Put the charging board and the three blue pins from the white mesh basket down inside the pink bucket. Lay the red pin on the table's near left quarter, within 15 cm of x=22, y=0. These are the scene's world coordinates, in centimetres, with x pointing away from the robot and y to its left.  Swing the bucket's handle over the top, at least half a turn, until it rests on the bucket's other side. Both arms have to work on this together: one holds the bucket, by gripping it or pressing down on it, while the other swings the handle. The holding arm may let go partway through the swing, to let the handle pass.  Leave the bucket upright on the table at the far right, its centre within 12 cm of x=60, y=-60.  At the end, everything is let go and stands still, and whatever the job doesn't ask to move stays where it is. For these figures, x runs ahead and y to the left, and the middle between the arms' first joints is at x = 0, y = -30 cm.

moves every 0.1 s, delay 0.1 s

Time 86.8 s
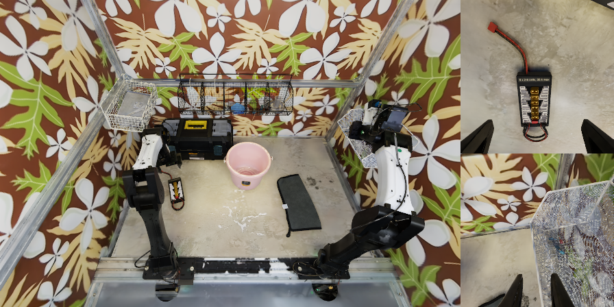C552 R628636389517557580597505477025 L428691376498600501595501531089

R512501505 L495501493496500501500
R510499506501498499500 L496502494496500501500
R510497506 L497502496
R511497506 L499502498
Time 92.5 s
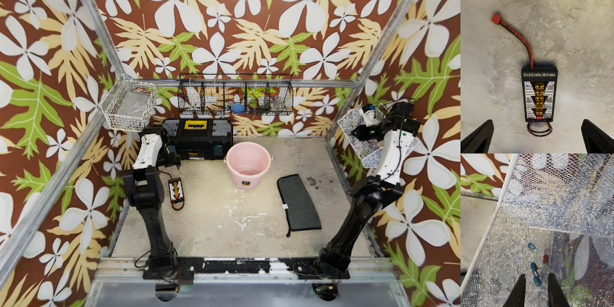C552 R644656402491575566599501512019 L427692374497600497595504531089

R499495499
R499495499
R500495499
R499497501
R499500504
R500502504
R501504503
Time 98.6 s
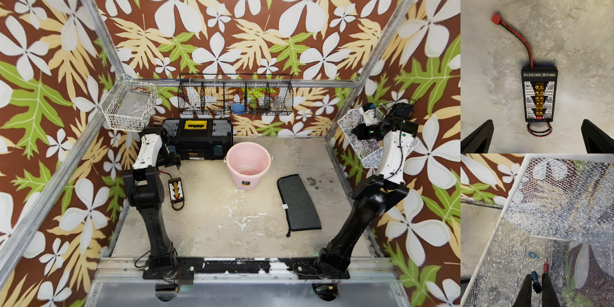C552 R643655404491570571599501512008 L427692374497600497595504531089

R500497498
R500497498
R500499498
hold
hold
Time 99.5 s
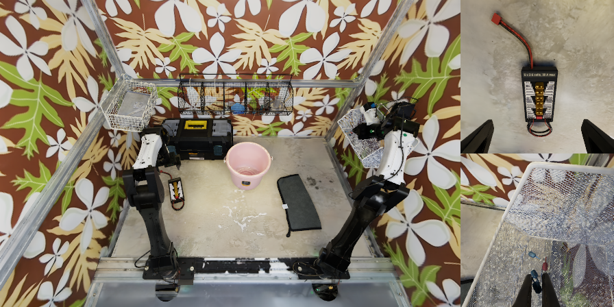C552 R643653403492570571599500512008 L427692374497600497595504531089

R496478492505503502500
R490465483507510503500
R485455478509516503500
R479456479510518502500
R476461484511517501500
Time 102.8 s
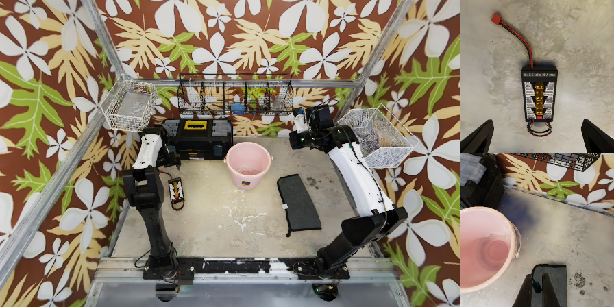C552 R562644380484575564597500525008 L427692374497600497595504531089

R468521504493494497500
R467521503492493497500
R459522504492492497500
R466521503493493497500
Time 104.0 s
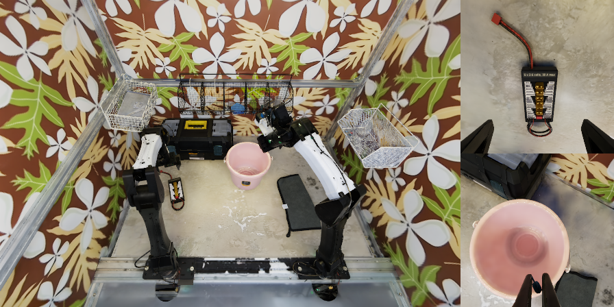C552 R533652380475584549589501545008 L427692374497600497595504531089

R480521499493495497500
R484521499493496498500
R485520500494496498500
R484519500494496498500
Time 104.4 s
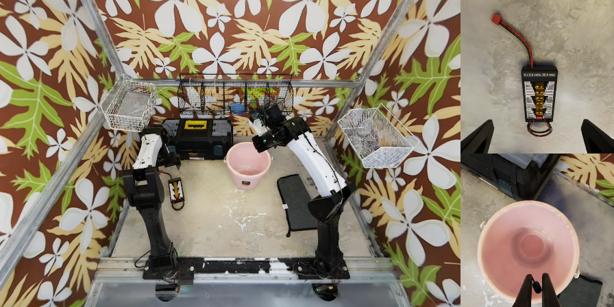C552 R529653379474585546588501548008 L427692374497600497595504531089

R483519500495496498500
R483520500495496498500
R487520499494496497500
R489518501495497498500
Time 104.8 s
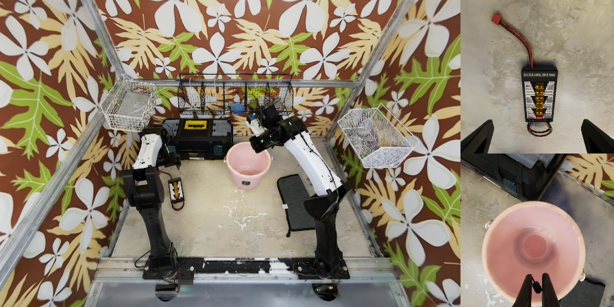C552 R526653379473585544587501550008 L427692374497600497595504531089

R491518501496498498500
R493519499495498498500
R493519499495498498500
R493515500496498498500
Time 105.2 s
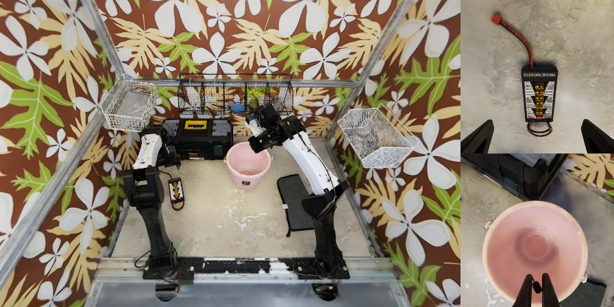C552 R525654379473586543587502550008 L427692374497600497595504531089

R493515500497498498500
R495512501497498499500
R498506500
R500502501
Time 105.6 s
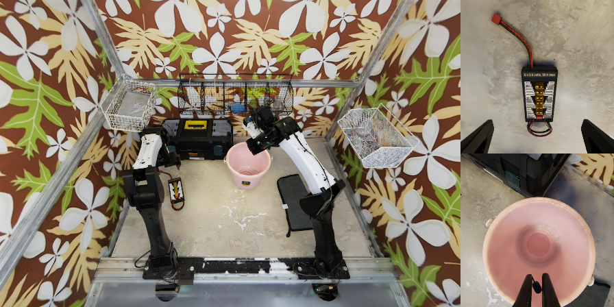C552 R524657379474588540586502551008 L427692374497600497595504531089

hold
R501501502
hold
R501516502499500498500
R501531503497500497500
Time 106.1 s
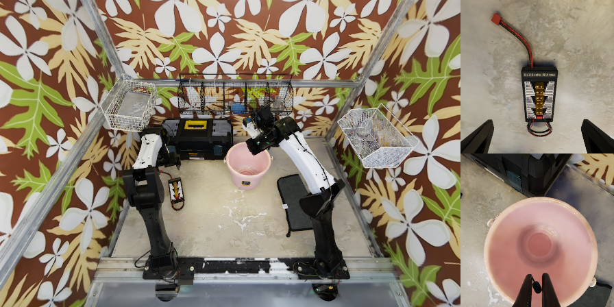C552 R523658379473588539585503552008 L427692374497600497595504531089

R501528502497501497500
R500517505501501500500
R498511508504501501500
R500518506502501500500
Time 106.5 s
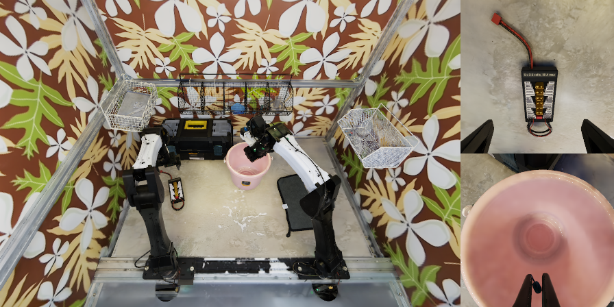C552 R524673378479593531585502552008 L427692374497600497595504531089

R501521506501501500500
R500522508501501500500
R501521508501501500500
R501525509500502499500
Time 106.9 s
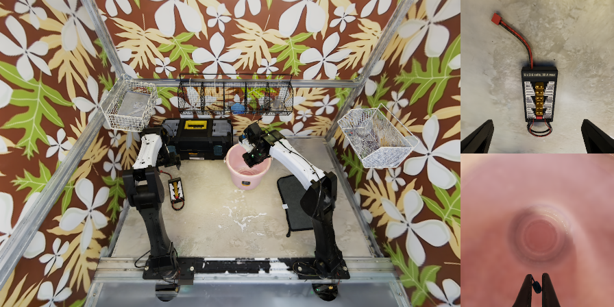C552 R524684378482595527585502552008 L427692374497600497595504531089

R502533509499502498500
R502536509498502498500
R503542508497502497500
R504543509498502498500
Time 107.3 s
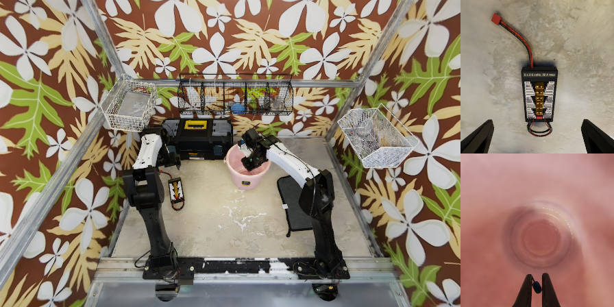C552 R523694378484596524585502552008 L427692374497600497595504531089

R504532508
R503529507
R502525508
R501524508
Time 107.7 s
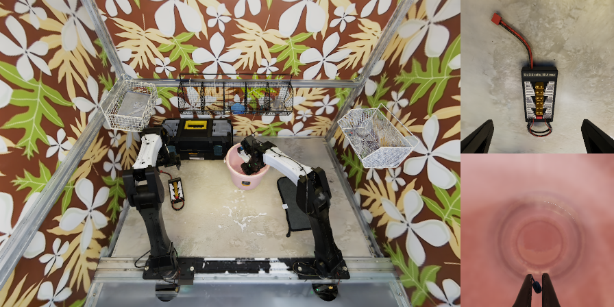C552 R524706378486597521586502551008 L427692374497600497595504531089

R502517507
R502514507
R502513506
R503513506
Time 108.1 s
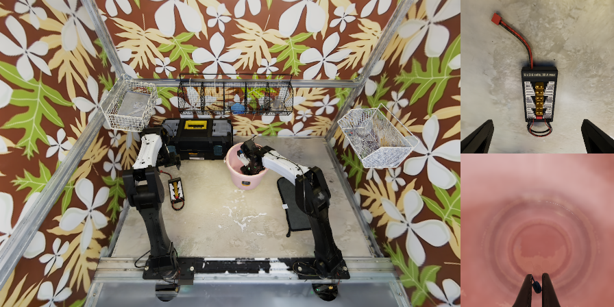C552 R524712379485596522586502552008 L427692374497600497595504531089

R503514505
R504513504
R504512504
R504512503
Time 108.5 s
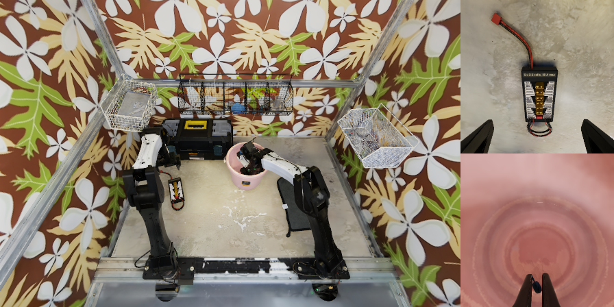C552 R523715379485596523586502552008 L427692374497600497595504531089

R504512504
R505510503
R505506503
R505503503
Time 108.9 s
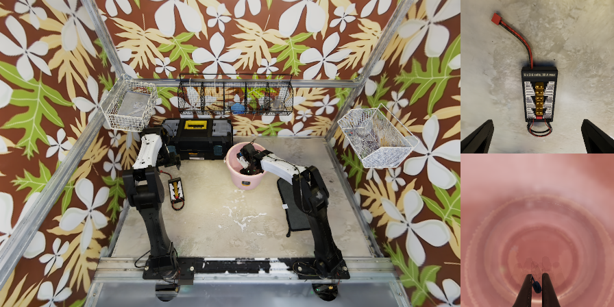C552 R523718380485596523586502552008 L427692374497600497595504531089

R505502502
R505502502
R505503502
R504502502
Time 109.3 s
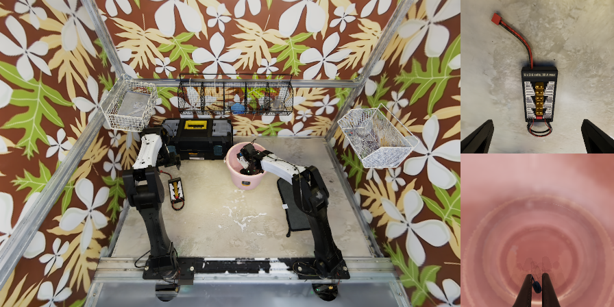C552 R523718380485596523586502551008 L427692374497600497595504531089

R503502501
R501501500
hold
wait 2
R500501500500500500514
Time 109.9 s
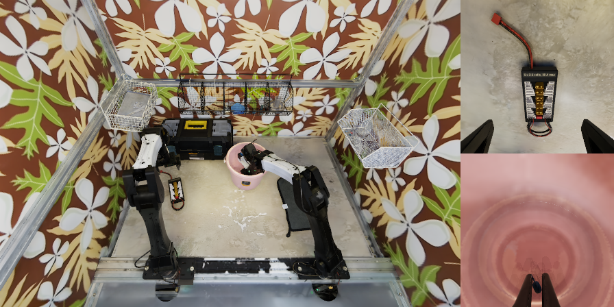C552 R524718380485596523586502551008 L427692374497600497595504531089

R500501500500500500507
hold
hold
hold
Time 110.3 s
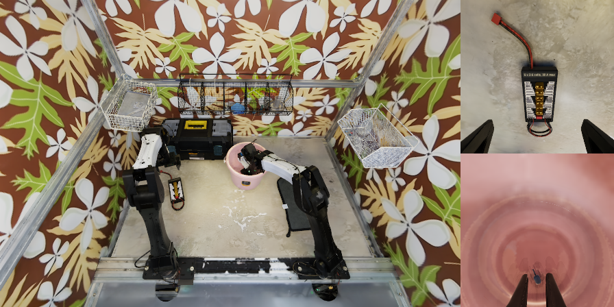C552 R524719380485596523586502551015 L427692374497600497595504531089

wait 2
R500483500
R500465500
R500442500
R499423501
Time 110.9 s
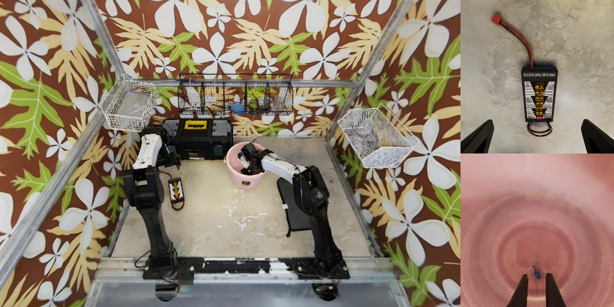C552 R524716380485596522586501551015 L427692374497600497595504531089

R501414498505500503500
R505412492507500504500
R507411487508500505500
R505429490507500504500
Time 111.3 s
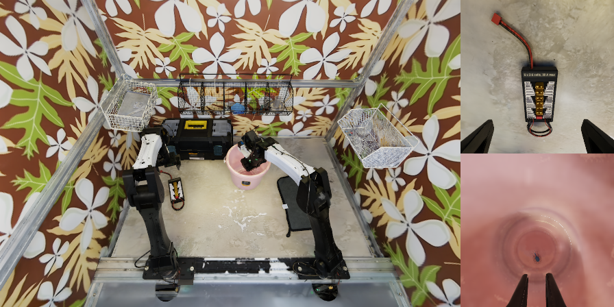C552 R523696382483595526586502551015 L427692374497600497595504531089

R504425492509500505500
R508424491509500506500
R512415491511500507500
R511429492510500506500
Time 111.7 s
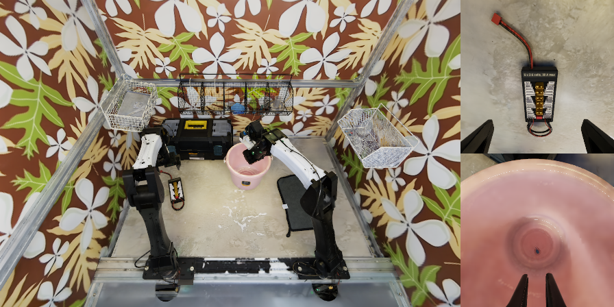C552 R523679382479592533586502551015 L427692374497600497595504531089

R527431493511504505500
R541436494511509504500
R549443497511511503500
R552448498511512503500
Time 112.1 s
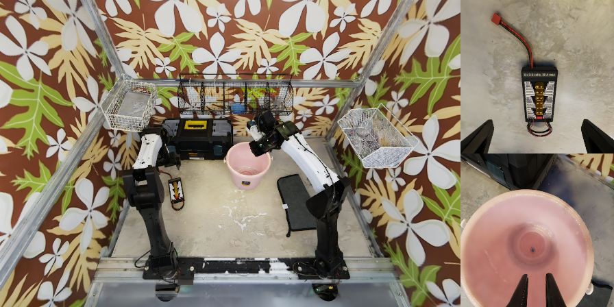C552 R530664383476588542588502547015 L427692374497600497595504531089

R549456497510511502500
R533468497508508502500
R532470499509508502500
R533469500510508503500
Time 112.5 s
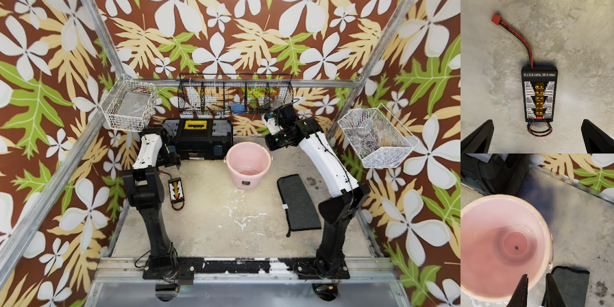C552 R544655383480585549593500537015 L427692374497600497595504531089

R541462501512510503500
R533461501512508503500
R532459501513508503500
R533461500512508503500
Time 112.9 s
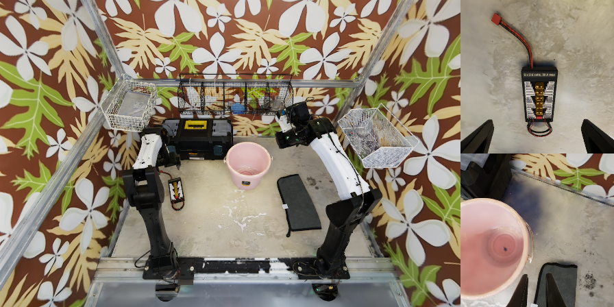C552 R555651384484582554596500528015 L427692374497600497595504531089

R540462501512509503500
R533465500511508502500
R531464499512507502500
R531463499512507502500
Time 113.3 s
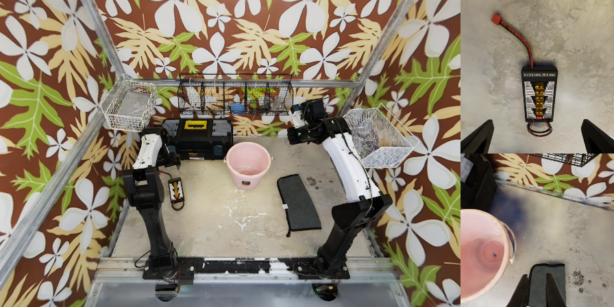C552 R566646386489579560598500519015 L427692374497600497595504531089

R538461500513509502500
R532464499512507502500
R531462498513507502500
R531461498513507502500
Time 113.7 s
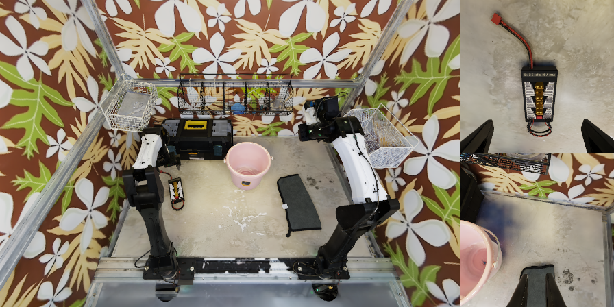C552 R576642387494576565600500509015 L427692374497600497595504531089

R539459499514509502500
R531463498513507502500
R529461498515507502500
R530459498517508502500
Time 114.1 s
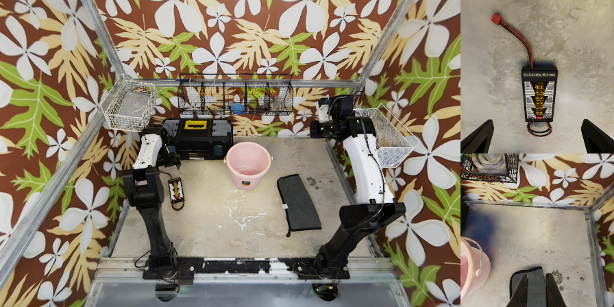C552 R588639389501573568600500499015 L427692374497600497595504531089

R538459499517510502500
R529464499515508502500
R529468500512505502500
R530471500510502502500
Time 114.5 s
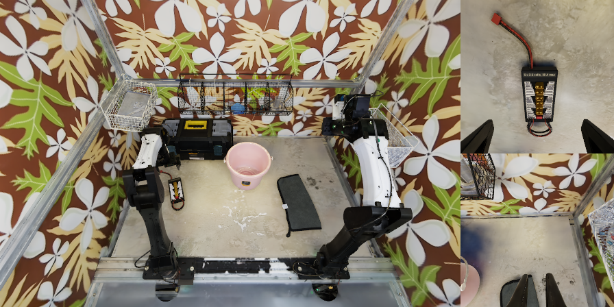C552 R600634390508567574599501489015 L427692374497600497595504531089

R538471501509501501500
R528473502509499500500
R525483503506497499500
R525492503505495499500
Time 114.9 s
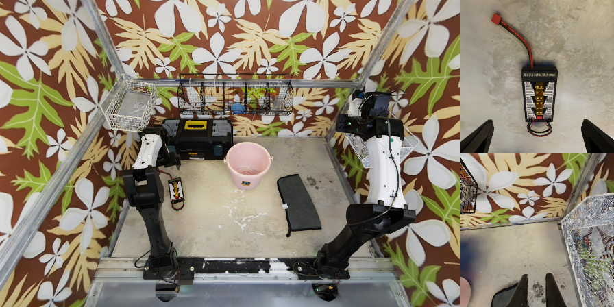C552 R612630390511564576598504483015 L427692374497600497595504531089

R533494505505495499500
R527490504505496499500
R524493507506495499500
R523494509507494498500
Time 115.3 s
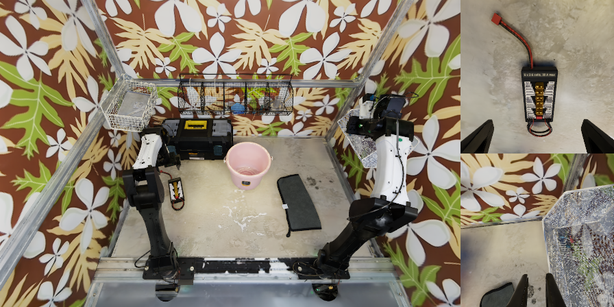C552 R624634391510565575598505482015 L427692374497600497595504531089

R529497509507495498500
R524496508506496498500
R521503514505496500500
R518507520504495501500
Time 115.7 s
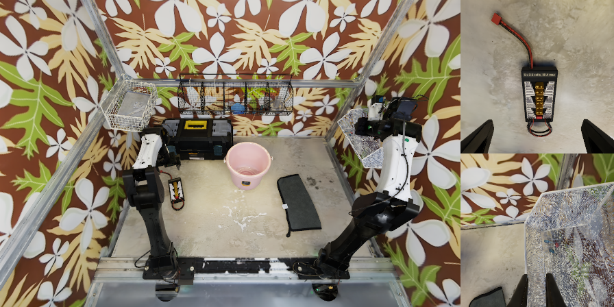C552 R633637393510564576598505483015 L427692374497600497595504531089

R519506521505495502500
R520506525505496503500
R516504526506496503500
R511499527507496503500
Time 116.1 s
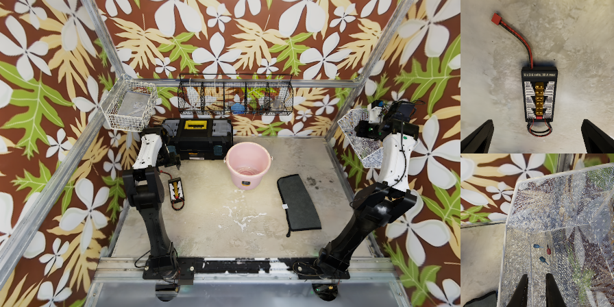C552 R641647399505567574598510484015 L427692374497600497595504531089

R507499522506496503500
R506497518505497503500
R505494514505497502500
R503493511504498502500
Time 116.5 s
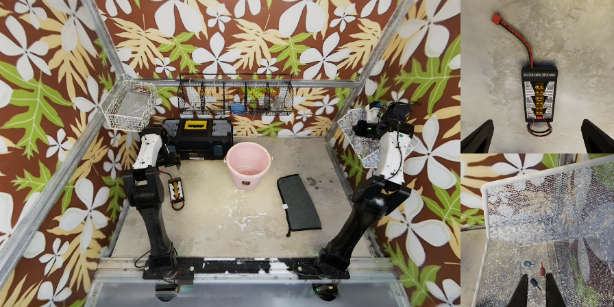C552 R644653406501567574598514486015 L427692374497600497595504531089

R500492505503498502500
R498493502502498501500
R497494500501499501500
R498495500500499500500
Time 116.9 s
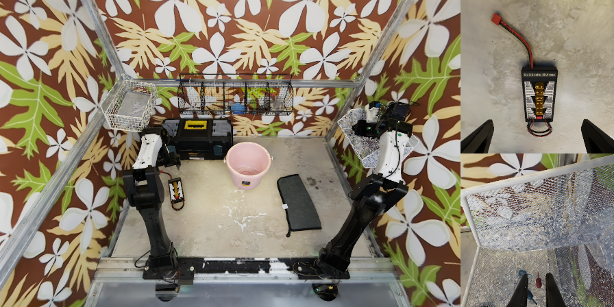C552 R645655408500567574598515487015 L427692374497600497595504531089

R498497501
R499499501499499500500
R498499500
R498498500
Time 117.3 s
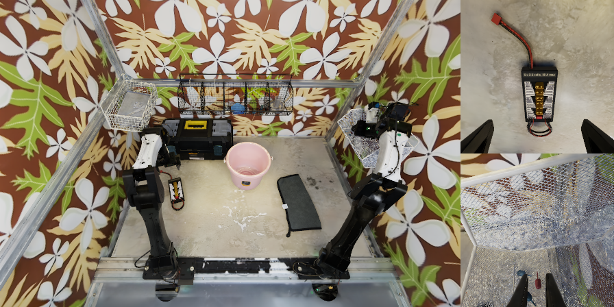C552 R645656409499568573598516486015 L427692374497600497595504531089

R498495499
R498494499
R498493499
R498494499
R498493499
R498493499
R498493499
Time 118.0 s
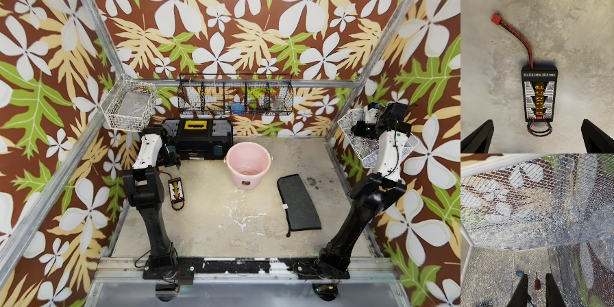C552 R645657408499569572598516486015 L427692374497600497595504531089

R498493500
R498493500
R498493500
R499493500
R499493500
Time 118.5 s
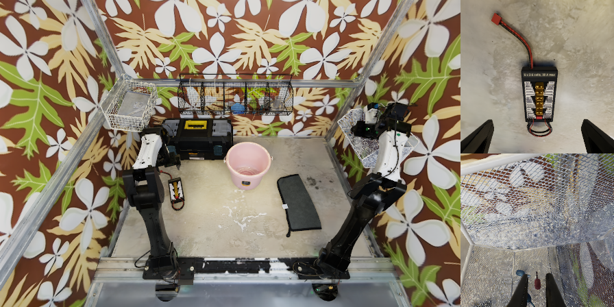C552 R645657408499569572598516487015 L427692374497600497595504531089

R499494500
R499498499
hold
hold
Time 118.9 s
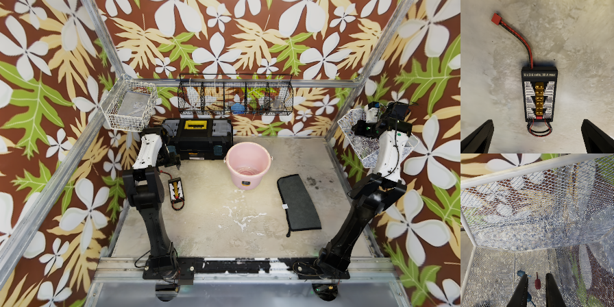C552 R645656409499568573598515487015 L427692374497600497595504531089

hold
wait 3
R499498500
R500497500
R500498500
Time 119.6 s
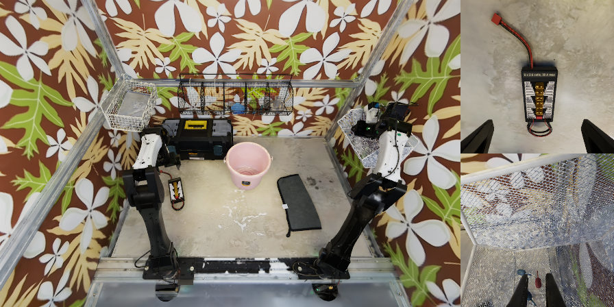C552 R645656408499569573598515487015 L427692374497600497595504531089

hold
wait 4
R499502503
R499504504
R500506504
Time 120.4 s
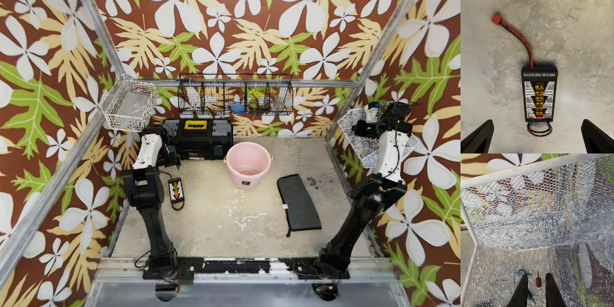C552 R645655408499568573598515487015 L427692374497600497595504531089

R501508502
R501507501
R500505501
R501503501
